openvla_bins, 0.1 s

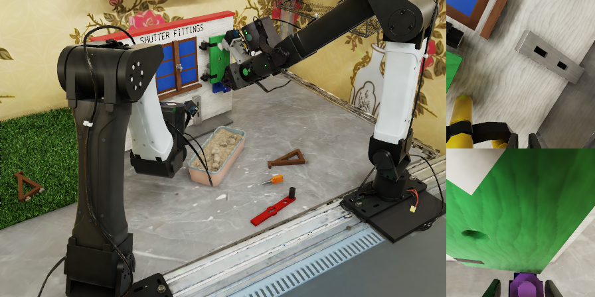R 19 -192 993, -53 9 84, 77 -36 52, 36. L -177 -44 889, -39 -29 87, 60 64 48, 10. Camera 545, 0 -83 -56

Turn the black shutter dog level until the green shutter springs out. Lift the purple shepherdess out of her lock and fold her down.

128 128 128 128 128 128 98 125 129 126 133 131 119 25
